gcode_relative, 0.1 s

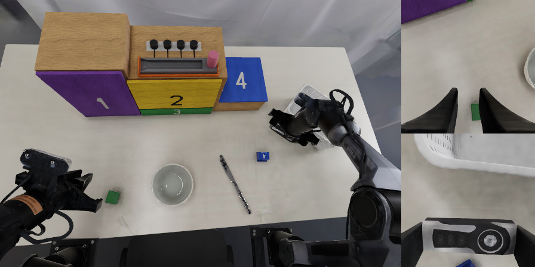R 345 -356 70, 9 -6 -99, -63 -78 -1, 80. L 207 216 210, 46 -18 -87, -37 -93 0, 19. Camera 150 -6 707, 29 -10 -95, -5 -99 9

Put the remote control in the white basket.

T1 G91 G1 X4.4 Y-13.9 Z13.7 A-0.1 B-0.1 C-1.3 S38.7
T2 G91 G1 X0.0 Y0.0 Z0.0 A0.0 B0.0 C0.0 S19.3
